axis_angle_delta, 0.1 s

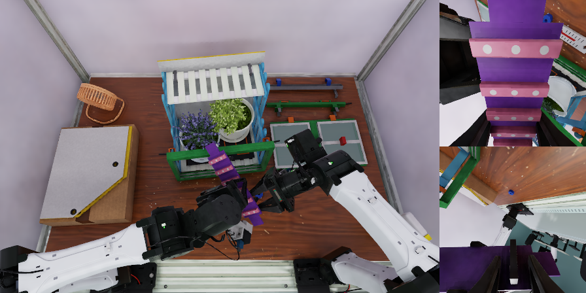R 165 -72 211, -24 81 -53, -74 -51 -45, 37. L 198 -25 244, 68 -48 -56, -7 72 -69, 54. Camera 9 11 875, 42 0 -91, -2 -100 -1

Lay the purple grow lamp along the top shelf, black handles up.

right position: 0.1 0.0 -0.1; rotation: 0.15 -0.96 -0.23 0.3; gripper: 3.2
left position: 0.0 0.0 0.0; rotation: -0.97 -0.20 -0.16 0.1; gripper: 1.3
